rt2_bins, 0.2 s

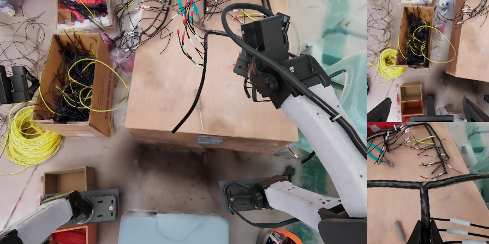R 351 -241 225, 61 -26 -75, -43 -90 -4, 11. L 273 309 313, 47 -2 -88, 0 -100 3, 92. Camera 51 -15 731, 28 -5 -96, -7 -100 3

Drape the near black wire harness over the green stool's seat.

0 128 128 128 128 128 127 255 128 128 128 128 128 128 0
